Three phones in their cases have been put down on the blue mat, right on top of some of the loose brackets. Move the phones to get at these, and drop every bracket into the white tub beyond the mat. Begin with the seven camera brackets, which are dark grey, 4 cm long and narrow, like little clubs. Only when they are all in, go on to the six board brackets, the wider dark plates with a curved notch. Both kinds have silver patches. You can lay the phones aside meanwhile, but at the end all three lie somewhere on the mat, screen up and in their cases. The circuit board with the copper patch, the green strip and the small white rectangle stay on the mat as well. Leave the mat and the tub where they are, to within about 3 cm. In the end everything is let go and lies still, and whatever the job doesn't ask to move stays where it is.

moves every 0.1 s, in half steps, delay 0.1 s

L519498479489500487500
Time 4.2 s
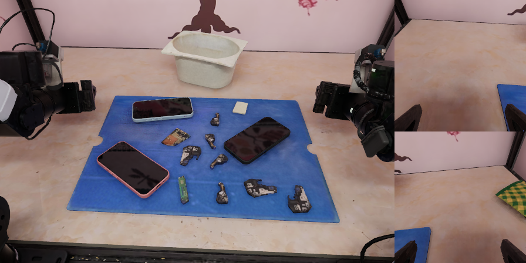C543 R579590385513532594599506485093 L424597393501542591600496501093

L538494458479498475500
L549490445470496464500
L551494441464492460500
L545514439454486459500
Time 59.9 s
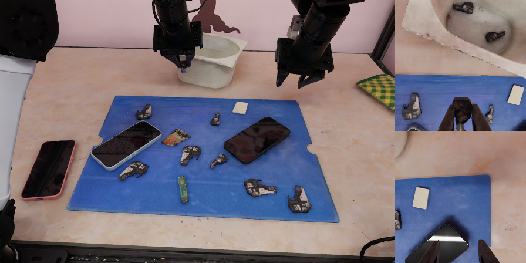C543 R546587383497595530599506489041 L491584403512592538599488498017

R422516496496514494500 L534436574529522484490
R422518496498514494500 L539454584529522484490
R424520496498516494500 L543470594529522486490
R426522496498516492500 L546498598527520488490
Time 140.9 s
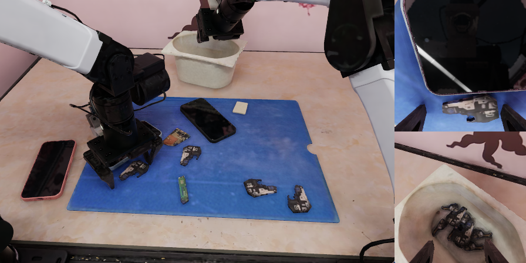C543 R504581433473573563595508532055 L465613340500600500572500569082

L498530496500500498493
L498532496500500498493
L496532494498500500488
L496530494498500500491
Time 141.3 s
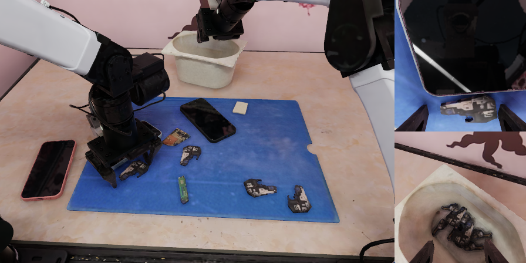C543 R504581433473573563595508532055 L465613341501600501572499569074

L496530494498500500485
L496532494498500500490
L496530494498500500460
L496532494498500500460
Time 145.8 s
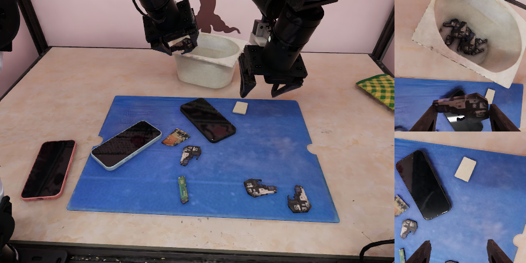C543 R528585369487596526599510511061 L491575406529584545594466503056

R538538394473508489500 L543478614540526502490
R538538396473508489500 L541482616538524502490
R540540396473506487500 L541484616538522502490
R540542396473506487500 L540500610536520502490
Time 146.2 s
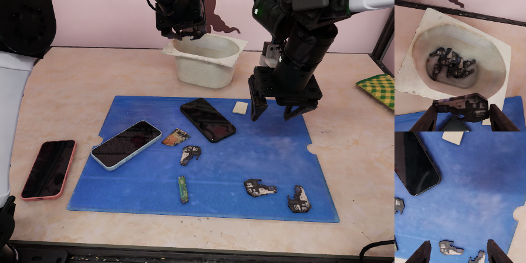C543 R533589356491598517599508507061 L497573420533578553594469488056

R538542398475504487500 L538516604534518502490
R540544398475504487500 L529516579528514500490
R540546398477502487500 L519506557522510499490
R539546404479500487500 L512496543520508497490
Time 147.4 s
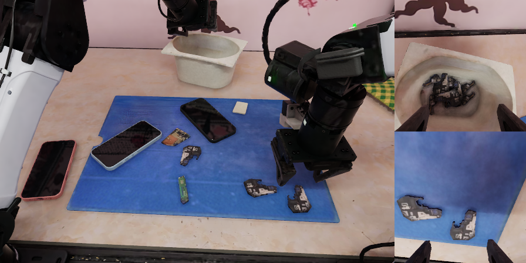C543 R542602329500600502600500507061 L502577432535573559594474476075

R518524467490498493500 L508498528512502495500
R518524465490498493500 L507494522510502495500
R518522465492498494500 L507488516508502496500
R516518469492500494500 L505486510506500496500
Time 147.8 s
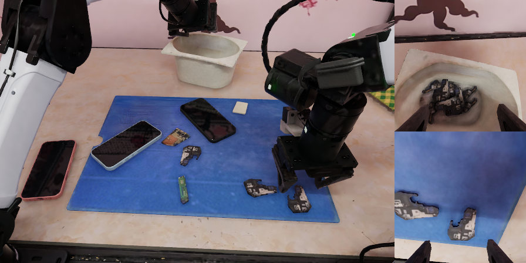C543 R542604327500600501600500508061 L502578435536570561593474475075

R516514473492500494500 L504490504
R515512477492500494500 L502494500
R515512477492500492500
R517512475492500492500
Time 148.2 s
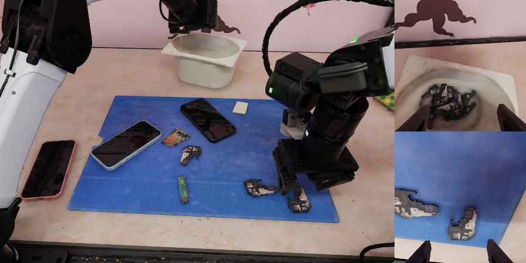C543 R542605326500600501600500509061 L503577436537568563593474474075

R517512475492500492500
R515510479492500494500
R511506485494502496500
R507502490
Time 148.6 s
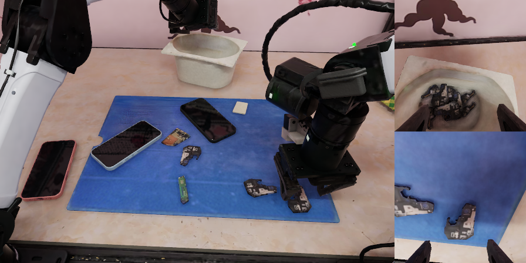C543 R543606324501600499600499509061 L503577436537568563593474474075

R506502494
R504500496
hold
hold
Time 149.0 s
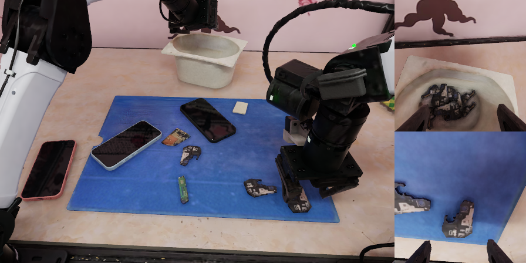C543 R544606323502600498600498508061 L503577436537568563593474474075

hold
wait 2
R498516502
R498532502
R496542504
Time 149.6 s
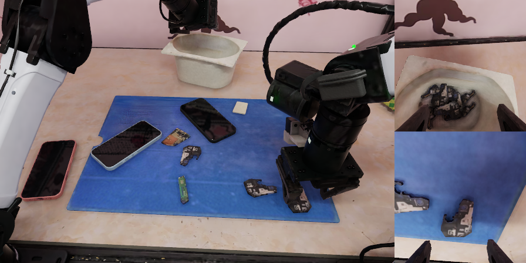C543 R544607322502600497600498508061 L503577436537568563593474474075

R492544506
R489534511
R489524513
R489516513
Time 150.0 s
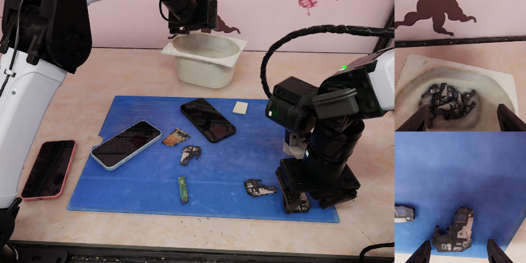C543 R545613322504600496600497508061 L503577436537569563593474474075

R493518510
R492522508
R494524506
R494528504504498502493
R496530504504498502493
R498530504502498500487
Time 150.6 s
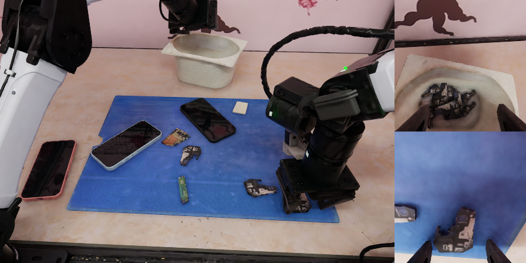C543 R545613322502600496600498508057 L503577436537569563593474474075

R500532504502498498490
R498532504502498498486
R498532502502498498490
R500528502500498498460
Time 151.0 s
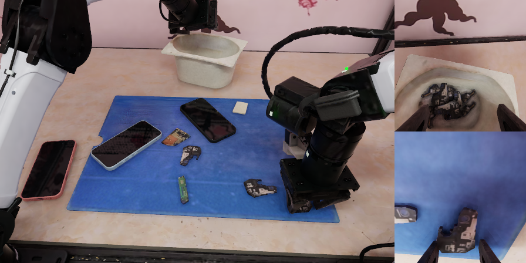C543 R545613322502600497600498508040 L503577436537569563593474474075

R500528502500498498462
R498498504500498498464
R494470508500498498464
R494448508500498498464
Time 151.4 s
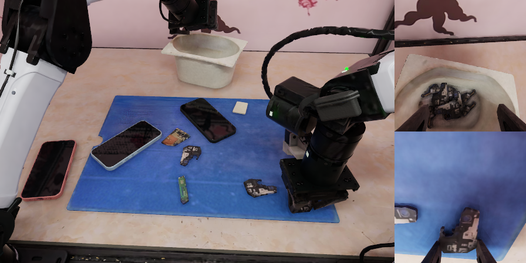C543 R545613322502600497600498508037 L503578436537569563593474474075

R493430510
R494438508
R500456502
R504476498
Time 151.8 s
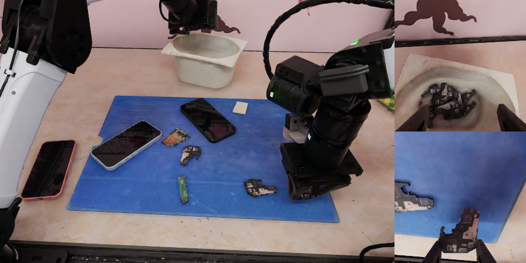C543 R544605323501600498600499508037 L503578436537569563593474474075

R502486500
R496488506
R493488510
R491488513
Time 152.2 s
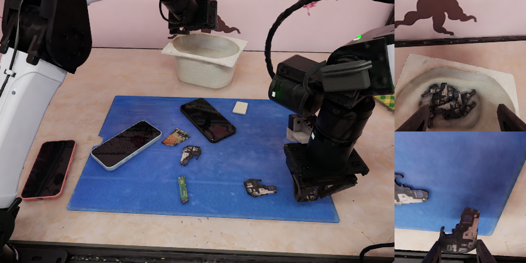C543 R545604322504600496600497508037 L503578436537569563593474474075

R491488513
R493490510
R496494506
R498498504
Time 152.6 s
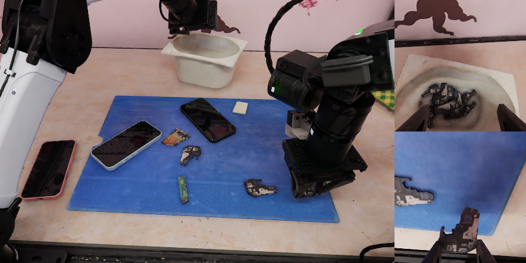C543 R544603323502600497600498508037 L503578436537569563593474474075

hold
hold
hold
hold
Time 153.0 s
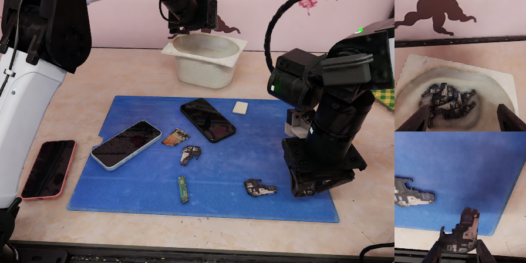C543 R544602323502600497600498508037 L503577436537569563593474474075

hold
R491488525504504502490
R481476551506506506490
R474466572508510508490
R476468579508508508490
R476470577510506507490
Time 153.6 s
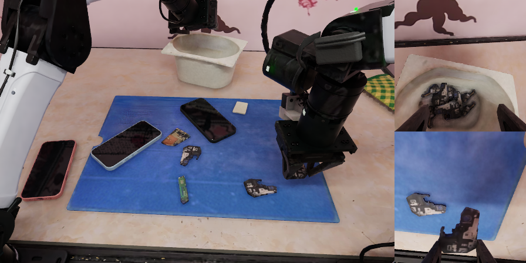C543 R540597331499600502600501506037 L503577436537569563593474474075

R476472577510504507490
R474474580512504507490 L487490477494498502500
R477474581512504507490 L473480451488496503500
R475474584514502507490 L462470434484496503500
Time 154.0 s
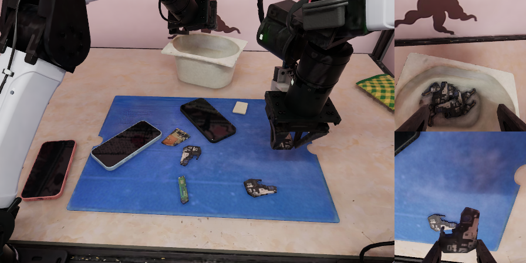C543 R536592343496600507600504504037 L502577434536570562593474475075

R473474590517502509490 L460468424482494503487
R471474592521500511490 L461480420480494503487
R471476594521500511490 L461502416474492505493
R469476596523498511490 L465522414470492508500
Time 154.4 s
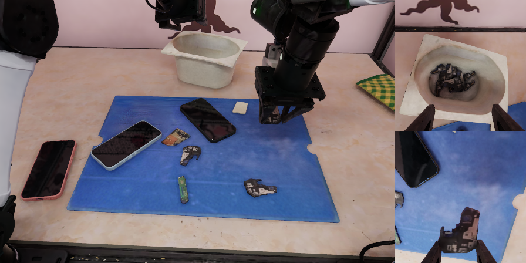C543 R532587355492599515600507504037 L495570422534574558594473479062

R468476600523498511490 L467532412468492508500
R468476600525498511490 L469538408467492510500
R468476602525498511490 L477542405467494510500
R468476604527498511490 L481544405467494510500
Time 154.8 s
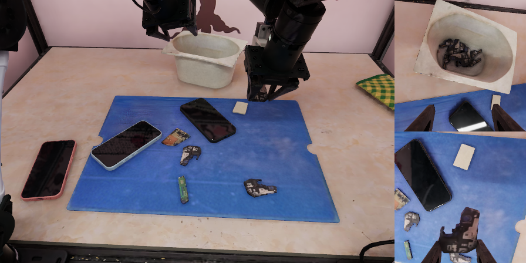C543 R527583368488597523599511506037 L490572410530582549595474486062

R468474606527498511490 L481548405465494512500
R468476608527496511490 L483552405465494512500
R466476608529496510490 L483556405465494514500
R466476608529496510490 L482560403463494514500
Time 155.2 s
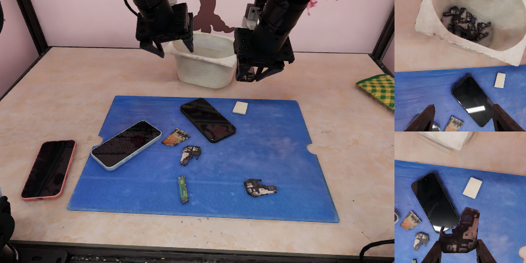C543 R522579381484593532599514509037 L487576396525589538597476492062

R466476608529496510490 L487562405465494516500
R466476612529498510490 L489564406465496518500
R468476614531498510490 L491566406467496518500
R468478614529498510490 L495566408467498520500
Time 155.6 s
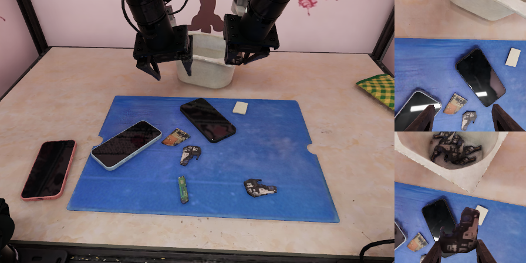C543 R517577394480589541598515513037 L487583382520595525598481496062

R468480614529498510490 L495568408469498520500
R467478616529498510490 L497566410471500522500
R468484614529498510490 L501570412471502522500
R468488614529498508490 L505568416473504522500
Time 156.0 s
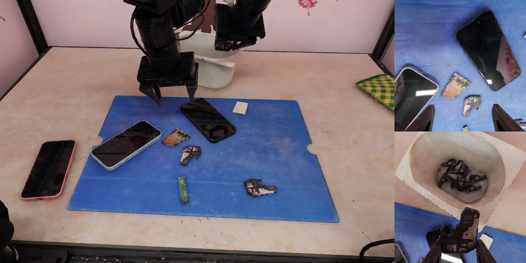C543 R512575408477584549597516517037 L488592369514598513599487496062

R470492608527498509490 L508568421475504521500
R479492585523500509490 L499562440479502521500
R484496575520500507490 L501562450481502521500
R488496567518500507490 L502564458481504521500
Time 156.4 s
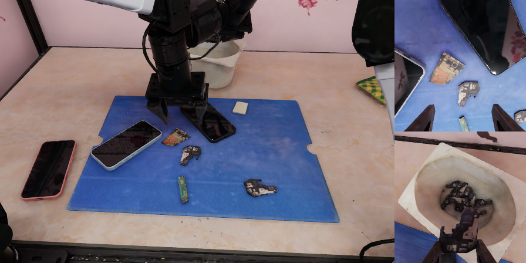C543 R507576420475580554597516520037 L492596360511599508599490492062

R486496571521500509490 L504566458481504521500
R490500567518502507490 L504564460481506521500
R493498554514502507490 L496554470485502519500
R495496548514502507490 L495546476487500517500
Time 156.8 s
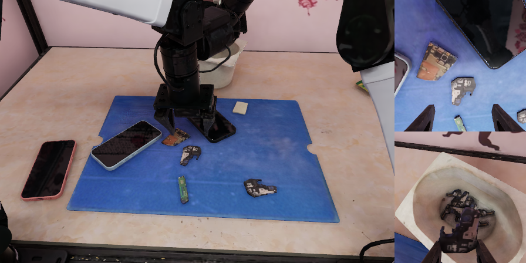C543 R505578426475578557596516521037 L495600356508600504599493489062

R497496544514502507490 L493540482489500517500
R499498544514502507490 L493540482489502515500
R497498544514502507490 L493540484489502515500
R498502542514502507490 L491538486489500515500
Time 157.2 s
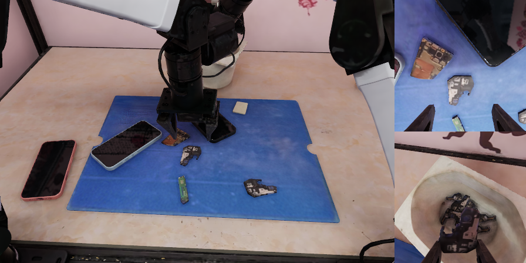C543 R505579428474578558596516521037 L496601354507600503599493488062

R498502540514502507490 L489536489489500515500
R498498540514502507490 L489536489489500515500
R500500536512502507519 L489534489489500515500
R502502532510502505519 L489534489489500515500
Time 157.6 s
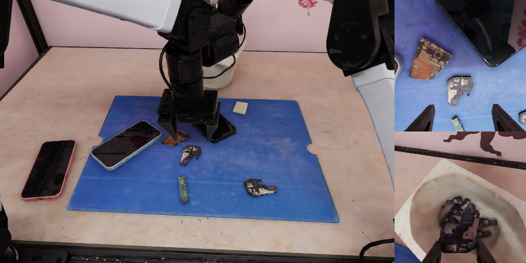C543 R504580429474576559596516522037 L496602354506600503599494488062

R502500532510502505517 L489528489491500513500
R502498530510502505500 L489516491495500510500
R502496530510502507500 L492504494496500506500
R501494526510502505500 L496500498
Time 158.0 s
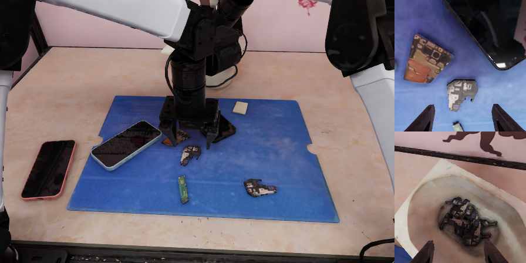C543 R504581430474576560596516522054 L496606353502600499599498488062

R499492520508502506500 L496500500
R495492510506500504500 L496502500
R494498502
R496502498
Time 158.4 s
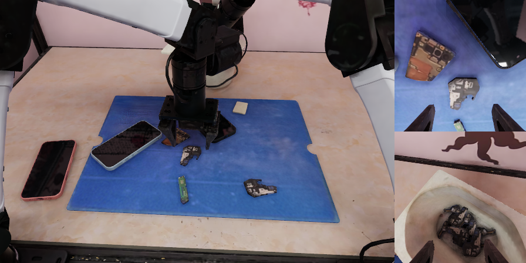C543 R505579434473572563596517521054 L495606353501600498599499488062

R498506496
R498508494
R498508494
R500508494
R500508496
R502508496
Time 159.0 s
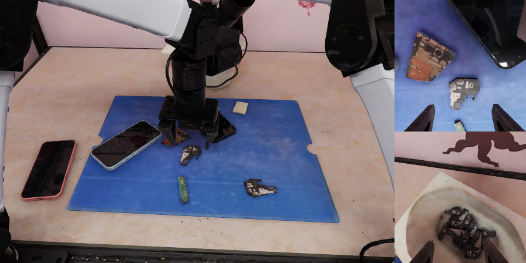C543 R505579434473572564596518522054 L495606353500600498599499488062

R500502496
R500504498
R500500498
hold
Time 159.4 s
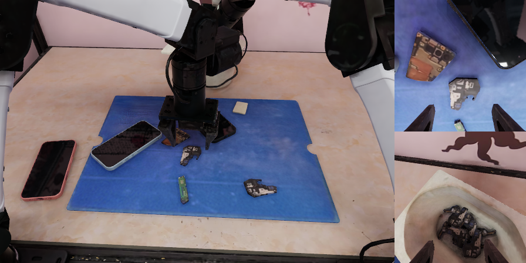C543 R505580434473572563596517521054 L495606353500600498599499488062

hold
L500516500
L500534500
L500544500
L496550496
L496542496
L498532498
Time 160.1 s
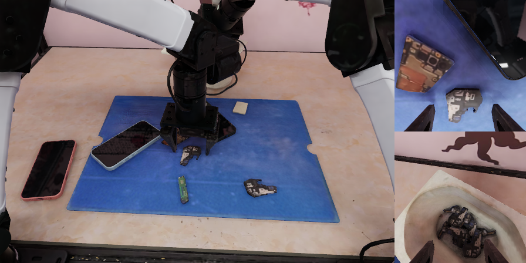C543 R505580434473572563596517521054 L495611353500600498599500488062

L498526498
L496524496
L492526494
L492530492
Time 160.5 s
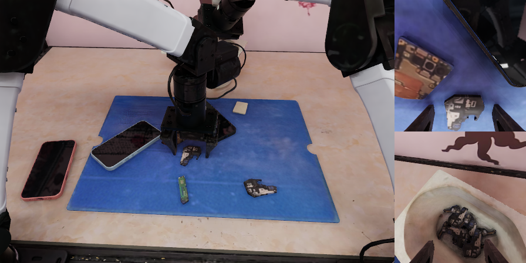C543 R505580434473573563596517521054 L496613353500600498599499488062

L489536491500500500493
L489540491500500500493
L487540491498500502487
L487540491496500502490
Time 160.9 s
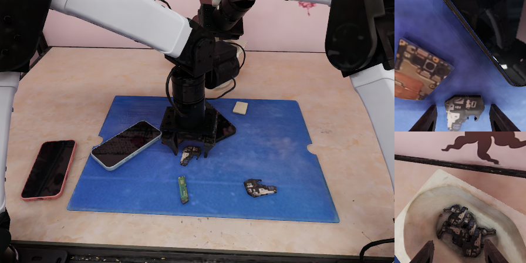C543 R505580434473573563596517521054 L495613353502600500599498488054

L489542489496500502485
L491542486496500502490
L491544486494500502460
L491544486494500502462
